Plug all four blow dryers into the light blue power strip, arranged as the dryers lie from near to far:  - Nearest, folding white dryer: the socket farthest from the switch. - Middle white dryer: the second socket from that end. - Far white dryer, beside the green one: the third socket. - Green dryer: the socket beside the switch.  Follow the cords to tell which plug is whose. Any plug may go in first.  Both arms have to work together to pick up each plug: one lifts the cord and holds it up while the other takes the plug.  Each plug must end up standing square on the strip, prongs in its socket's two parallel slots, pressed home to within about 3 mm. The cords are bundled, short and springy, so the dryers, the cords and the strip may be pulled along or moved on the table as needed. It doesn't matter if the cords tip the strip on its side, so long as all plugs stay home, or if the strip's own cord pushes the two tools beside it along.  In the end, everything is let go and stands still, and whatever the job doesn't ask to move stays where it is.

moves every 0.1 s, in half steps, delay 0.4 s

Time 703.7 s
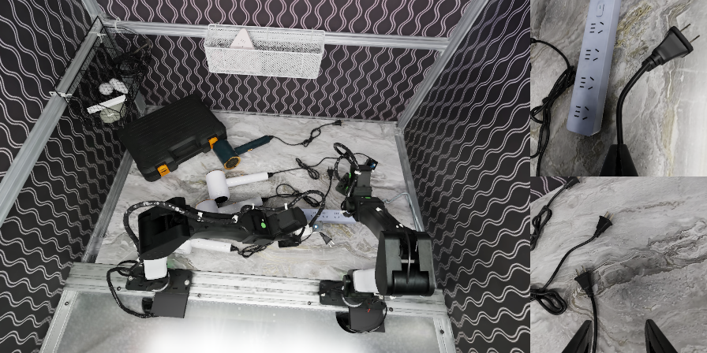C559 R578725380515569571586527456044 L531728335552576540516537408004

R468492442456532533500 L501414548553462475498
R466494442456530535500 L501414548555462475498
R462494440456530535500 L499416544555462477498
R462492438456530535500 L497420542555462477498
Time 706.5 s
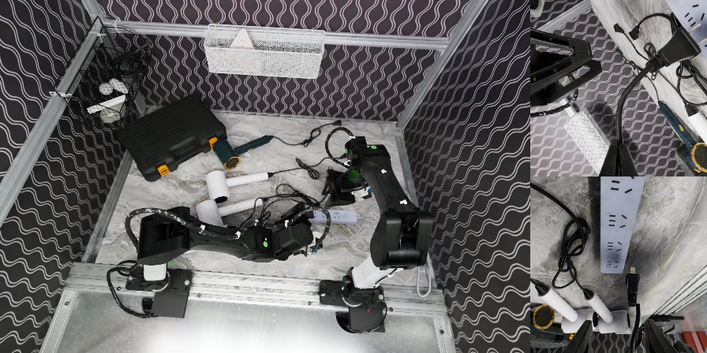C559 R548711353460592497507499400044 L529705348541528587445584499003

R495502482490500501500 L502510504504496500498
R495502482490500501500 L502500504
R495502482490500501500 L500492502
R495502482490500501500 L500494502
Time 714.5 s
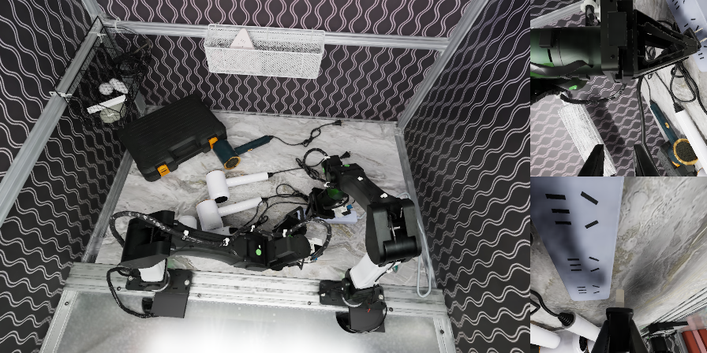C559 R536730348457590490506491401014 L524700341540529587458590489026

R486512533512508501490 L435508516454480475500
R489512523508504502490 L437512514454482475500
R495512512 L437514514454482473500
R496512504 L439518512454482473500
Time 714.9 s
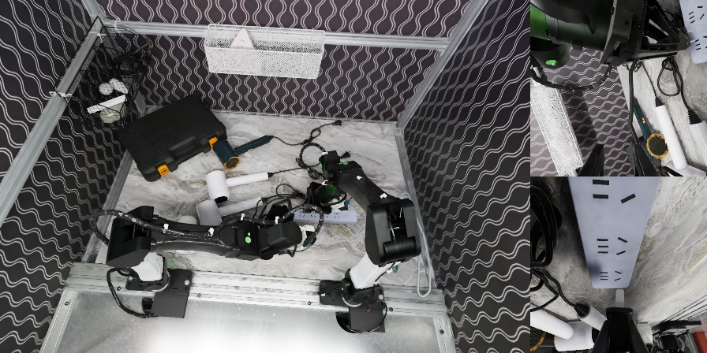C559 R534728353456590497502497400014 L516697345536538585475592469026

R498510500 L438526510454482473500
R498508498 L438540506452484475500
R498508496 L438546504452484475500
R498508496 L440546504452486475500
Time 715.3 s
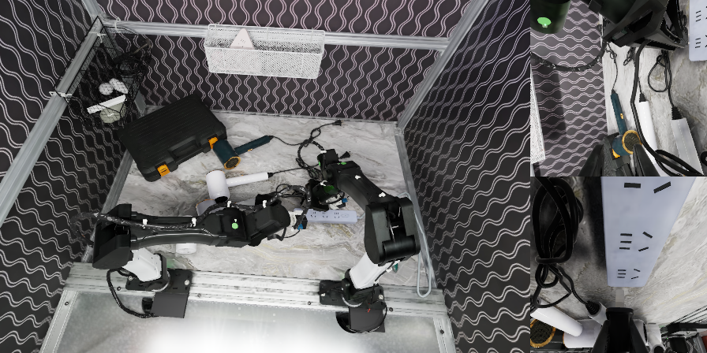C559 R532728357455590502500502400014 L509695349535548580496587450026

R498508496 L442542504452486473500
R498508496 L444540501452486473500
R498508496 L446540499452486471500
R498508496 L448540497452486471500
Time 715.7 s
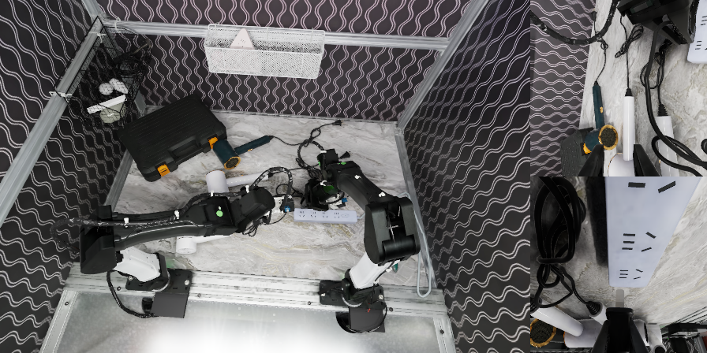C559 R532728357455589502500502400014 L501696353536557574517574435026

R500508496 L448542495452488471500
R500506496 L452540495452488471500
R500504496 L453538493452490471500
L471532486463494478500
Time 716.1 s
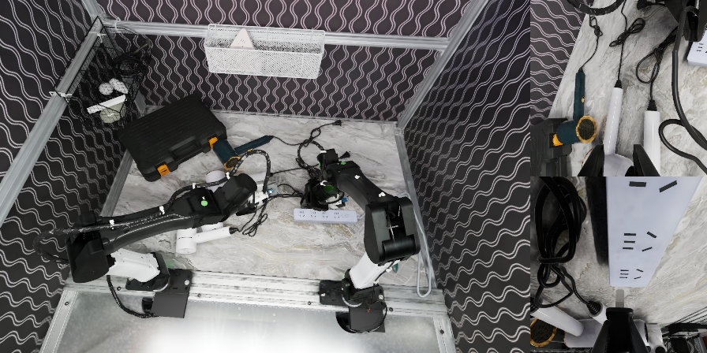C559 R532728357455589502499502400014 L493699357539564566536556425026

L475532481465496480500
L477530481467498482500
L473530486469496484500
L475524485475496487500
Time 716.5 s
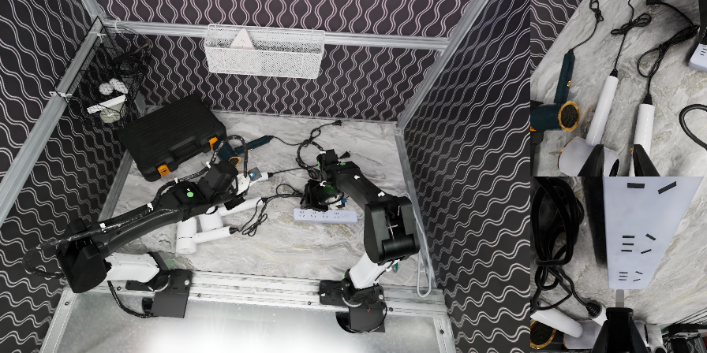C559 R532729357455589502499502400014 L485701361544568559552534422026

L483524481477500489500
L483522481477500489500
L479522485477498489500
L481522483479500491500
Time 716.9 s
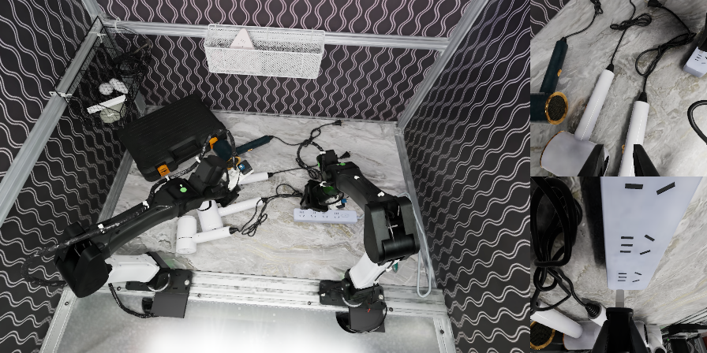C559 R532729357455590501499501400014 L482703362548570553558519421026

L483522481482500493500
L485522481484502493500
L489520481486502495500
L491518481488502497500
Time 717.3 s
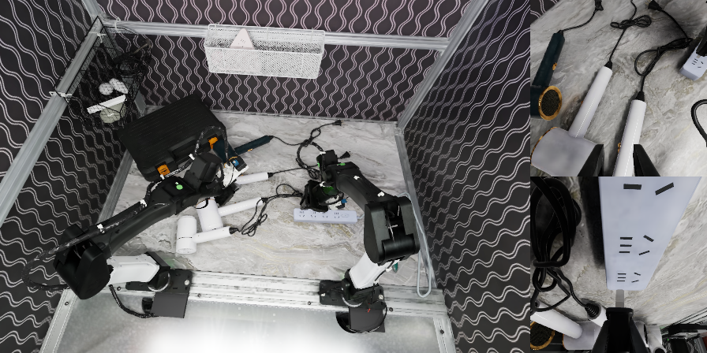C559 R532729357455590501499501400014 L480703363551570549562510422026

L495514480490504499500
L495514480492504500500
L493516482492502500500
L493514482492502502500
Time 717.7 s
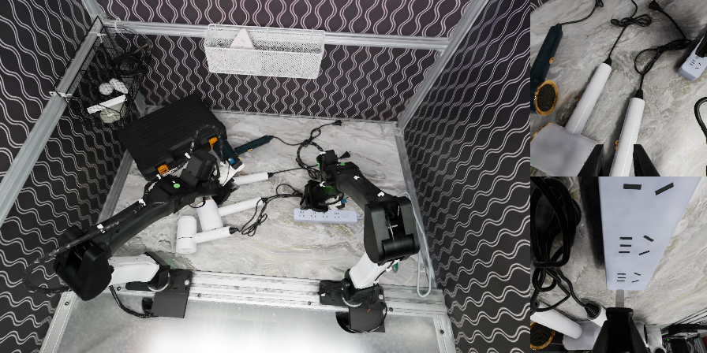C559 R532729357455590501499501400014 L478704363553571547563504422026

L493514482492502502500
L493516482494502502500
L493514482494504502500
L493516482494504502500
L493514482494504502500
L493514482494504502500
L493516482494504502500
R496512494492504498490 L493516482494504502500
R491526489484508497490 L493516482494504502500
R491530491478508497490 L493514482494504502500
R496528494476506499490 L493516482494504502500
R498522504476504501490 L493514484494502502500
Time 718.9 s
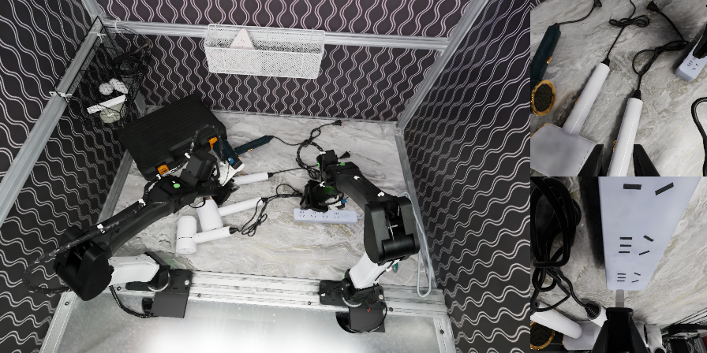C559 R532729356455590501499501400014 L479704363554571546563503422026

R499514510476504503490 L493514486494502502500
R502514508482502501490 L493512486494502502500
R508524500488502497490 L493512486494502502500
R508524496492500496490 L493512486494502502500
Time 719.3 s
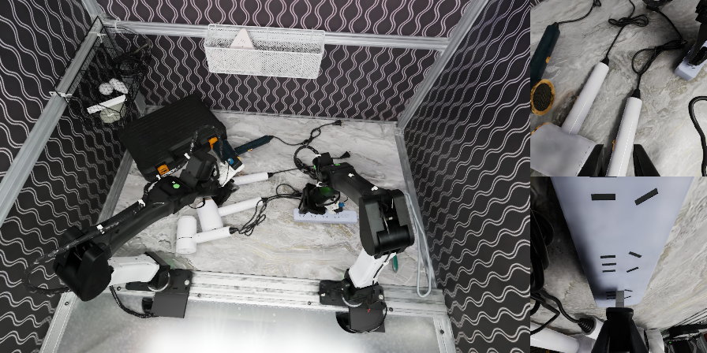C559 R531735355457590493497491400014 L479704362554571546563503422026

R508524498494500494490 L493512486494502502500
R508522498494500494490 L493512486494502502500
R508522498494500494490 L495512488494502502500
R520522497494500494490 L495510490
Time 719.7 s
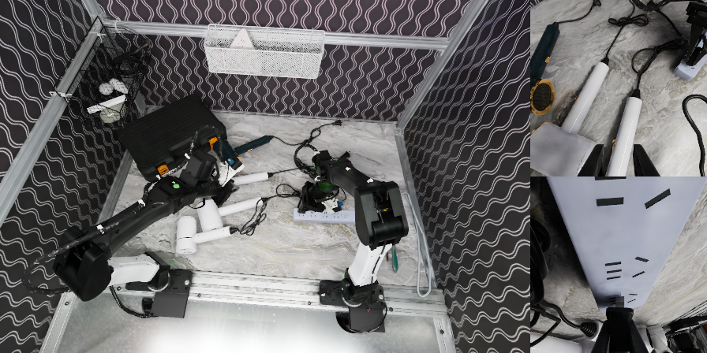C559 R531735356456589488496484401014 L479704362554571546563503422026

R534522496494500494490 L498508494
R534522496494500494490 L498506496
R532522494494498494490 L498504498
R508522496494498492490 L498504498
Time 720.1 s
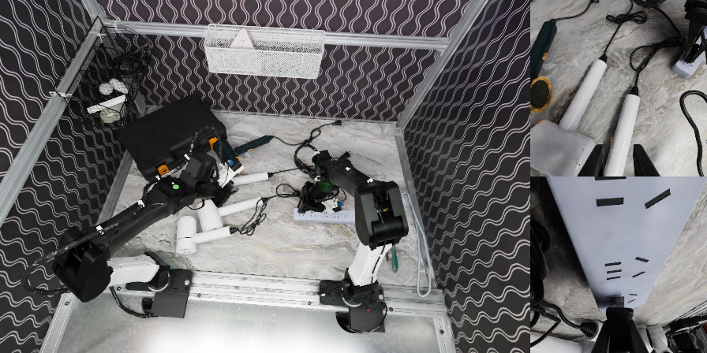C559 R531735356456589488496484401014 L478705361554571545562502422026

R488522497493498490490
R490522499493500490490
R496522502493500490490
R502522506494500494490 L498504498
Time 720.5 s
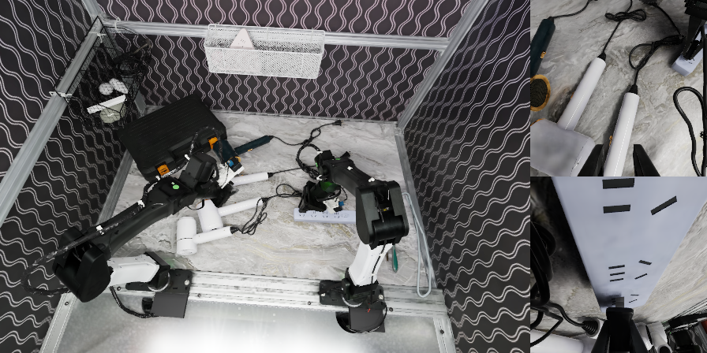C559 R531735357453588488496484401014 L478705361554572544562501422026

R517522509496500494490
R527522510496500494490
R529522508
R519520509
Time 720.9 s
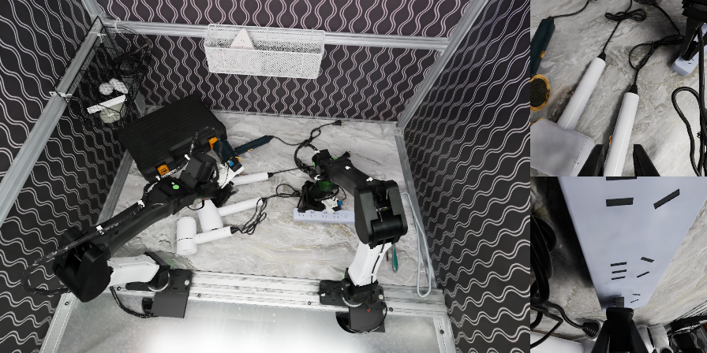C559 R531735357455589487496484401014 L478705361554572544562501422026

R508516506
R508516502508498492490
R508516498513498491490
R510518493517498491490
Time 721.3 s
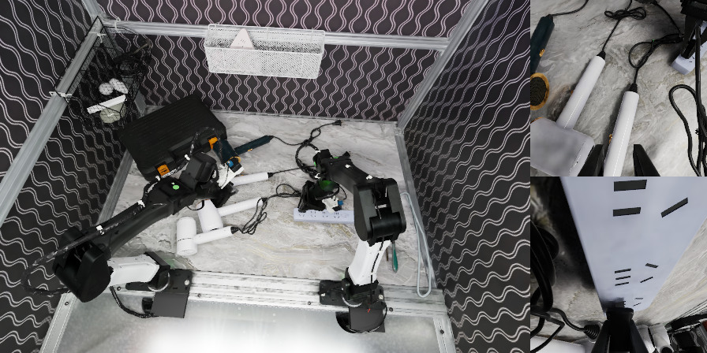C559 R531736357455588486495482402014 L478706361554572543562501422026

R511518489521500491490
R511520485521500491490
R511520485517500489490
R511520487507500490490
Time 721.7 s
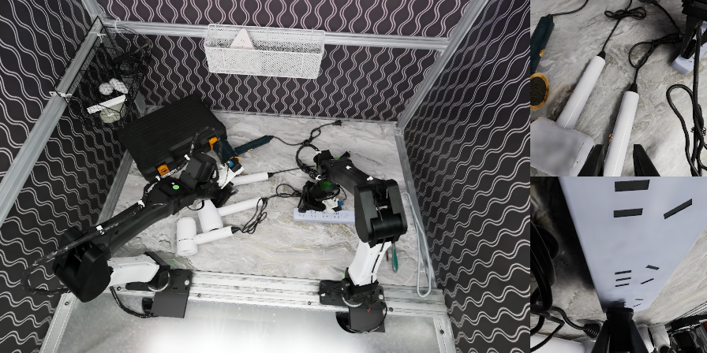C559 R531736357454588489496486401014 L478706361554572543562501422026

R511520489499502490490
R511520489495502490490
R511520489495500490490
R511520487495500490490
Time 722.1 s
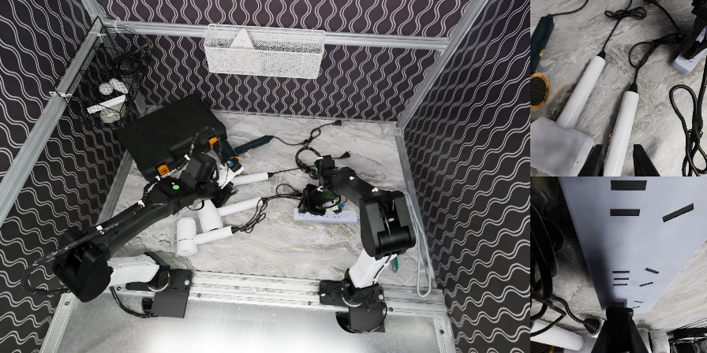C559 R531736356454589501496499400014 L478706361554572543562501422026

R511518487495500490490
R511520487493500490490
R511518487493500490490
R511518487496500492490
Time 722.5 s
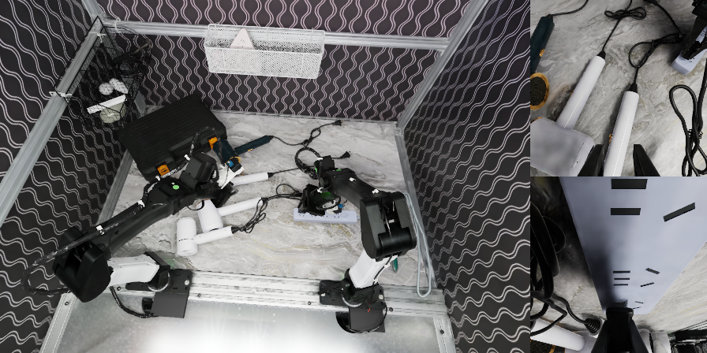C559 R531736357455589502495500400014 L478706361554572543562501422026

R511518489496500492490
R511520487496500492490
R511518487495500490490
R511518487493500490490
R517530479491500487490
R522540473489502485490
R530552466485502481490
R538562458480502475490
R539564452478500473490
R541564449476500473490
R541564449476500473490
R541564449476500473490
R530550462483500479490
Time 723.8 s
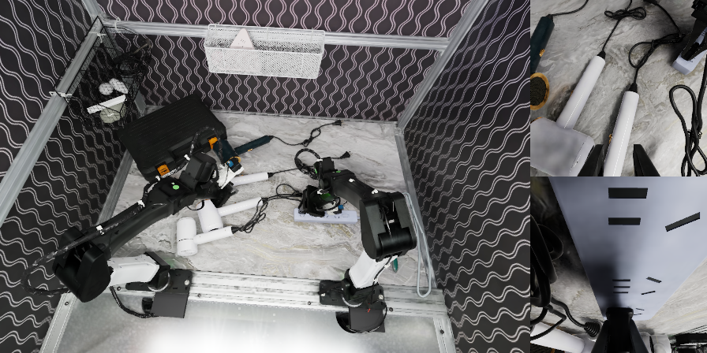C559 R531738356456590503495501400014 L478706361554572543562501422026

R517534477489500487490
R507522488494500492490
R500508498500500498490
R500508498
R500508496
R502510496
R502510496
R502510496
R502510496
R502510496
R502510496
R502510496
R502510496
R502510496
R502510496
R502510496
R502506498498500498518
R500504498500500498518
R500504498500500498514
R502504498
R508494500 L528508502500498500500
R514486501 L556516505498494502500
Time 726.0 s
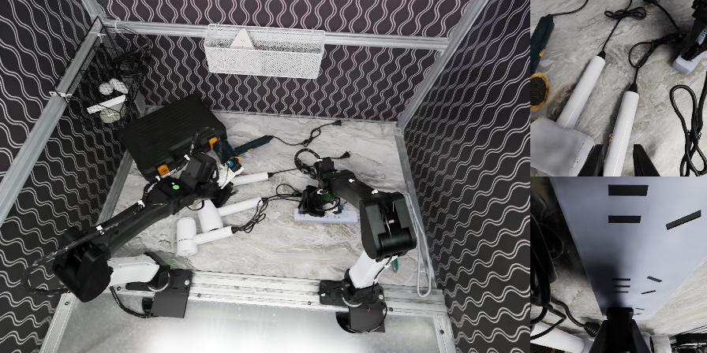C559 R531737356456590503495501400023 L478706361554572543562501422026

R518478501 L579524509496490504500
R520468503 L591520519498486504500
R524460505 L592504532502480500500
R523454509 L592494536506478498500
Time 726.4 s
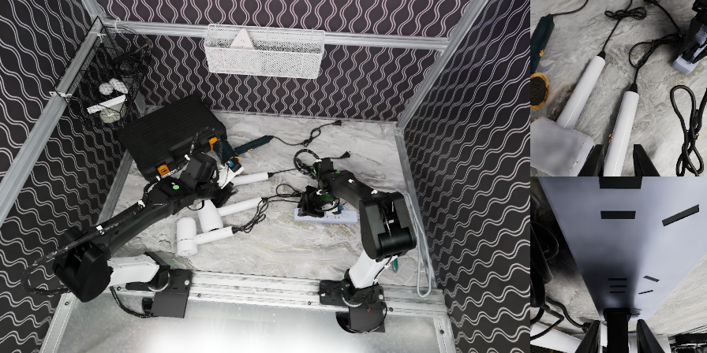C559 R531738356456590502495500400030 L479706360553573543562501422026

R524452507 L592494534506478498500
R526450504 L594496530504478498500
R528452500 L592496528502478500500
R526454500 L592494528502478500500
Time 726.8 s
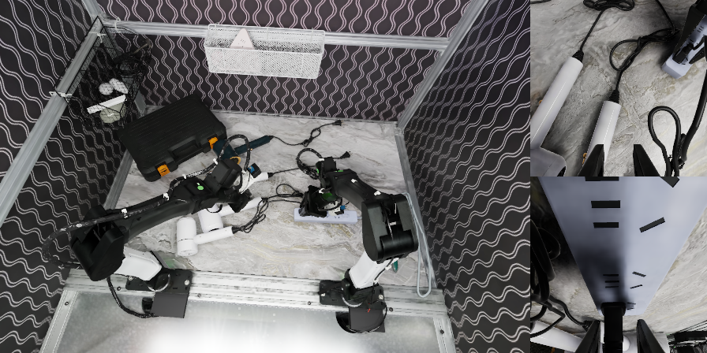C559 R533735355456590502495500400030 L492713359550577539562500422026

R524456499 L592498524500478502500
R520458499 L585504519498478504500
R516464499 L583510515496478506500
R514468499 L581516513496478508500
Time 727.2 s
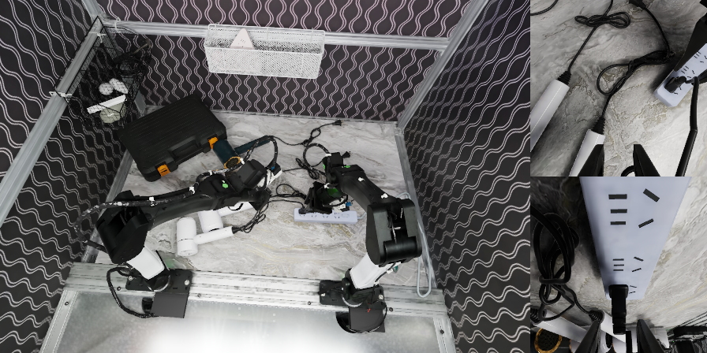C559 R537730356456590503494500400030 L507713361547578542567500426026

R510472501 L569518512497480510500
R536464502502498502512 L565526510497480510500
R560456502504498502512 L563534510497482510500
R574452500504498502507 L561536508497482510500
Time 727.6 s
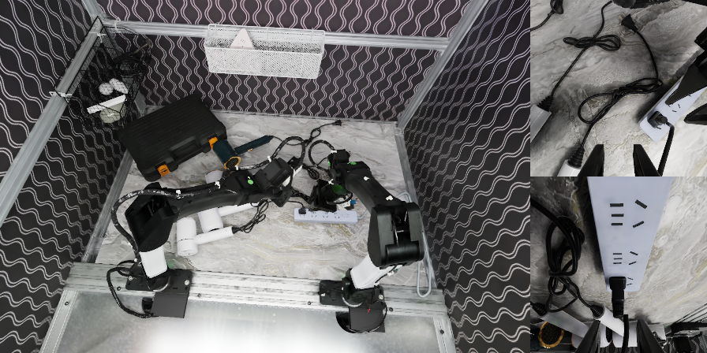C559 R539727356457590502495500400030 L523712364544578544572499430026

R576452491504496500500 L562550506497484510500
R575450487502492502500 L562560504497484512500
R571452486502492502500 L558562504499484512500
R575452485502492502500 L552566505499484512500
